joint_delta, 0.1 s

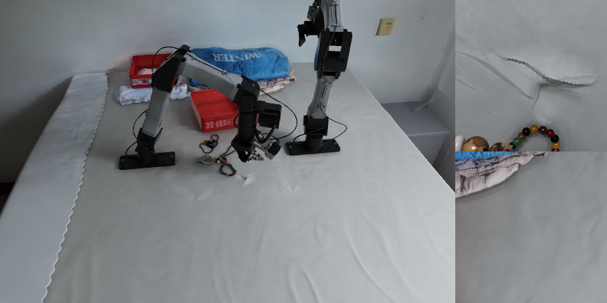R joints -13 78 99 -84 -7 -11, 277 -353 301, 47 2 -88, -1 -100 -2, 92. L joints -110 111 88 -69 0 13, -121 -26 81, 1 2 -100, -84 54 0, 15. Camera -1049 153 856, 78 -10 -62, -13 -99 0

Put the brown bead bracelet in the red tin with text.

L527462549451503525495
